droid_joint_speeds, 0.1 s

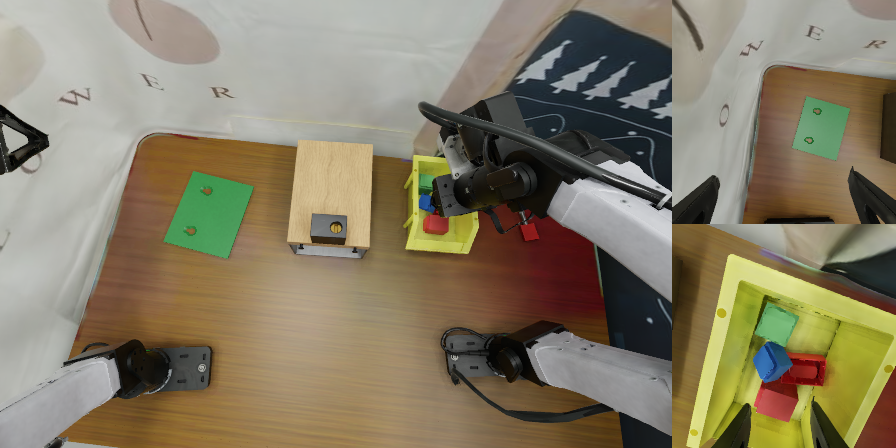R joints 19 83 55 -49 3 8, 275 -221 91, 24 4 -97, 20 -98 1, 40. L joints 12 77 99 -85 6 11, 271 350 316, 48 0 -88, -1 -100 0, 92. Camera 85 -3 609, 27 -3 -96, -4 -100 2

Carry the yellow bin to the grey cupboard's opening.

[-0.02, -0.77, -0.60, 0.28, 0.25, 0.28, 0.58, 0.00, 0.00, 0.00, 0.00, 0.00, 0.00, 0.00]
